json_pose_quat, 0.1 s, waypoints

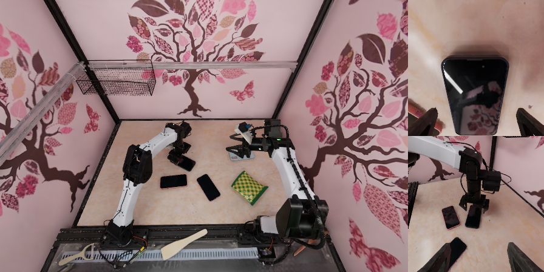R 316 -177 286, 33 88 -35, 93 -36 -1, 65. L 399 80 42, -1 1 -100, 85 -53 -1, 92. Camera -130 -45 877, 64 -2 -77, -2 -100 0
{"right": {"position": [0.316, -0.177, 0.286], "rotation": [0.326, -0.678, -0.464, -0.467], "gripper": 0.065}, "left": {"position": [0.399, 0.080, 0.042], "rotation": [0.004, -0.874, -0.486, 0.001], "gripper": 0.092}}

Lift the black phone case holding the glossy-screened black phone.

{"right": {"rotation": [0.325, -0.673, -0.470, -0.469]}, "left": {"position": [0.395, 0.077, 0.024], "rotation": [0.008, -0.871, -0.491, 0.009], "gripper": 0.093}}
